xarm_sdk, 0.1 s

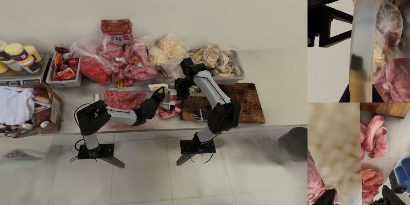R 276 -189 182, 10 32 -94, -100 1 -10, 70. L 295 -101 207, 89 -46 -2, 12 28 -95, 25. Camera -190 -36 915, 49 -2 -87, -4 -100 -1
right.set_servo_cartesian([276.3, -189.5, 182.0, -174.2, 18.8, -89.0])
right.set_gripper_position(626)
left.set_servo_cartesian([295.3, -101.2, 207.0, -91.4, 17.3, -117.6])
left.set_gripper_position(227)

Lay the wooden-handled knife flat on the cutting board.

right.set_servo_cartesian([286.7, -181.7, 183.4, -170.4, 19.9, -88.2])
right.set_gripper_position(633)
left.set_servo_cartesian([295.6, -101.3, 206.9, -91.4, 17.3, -117.6])
left.set_gripper_position(0)
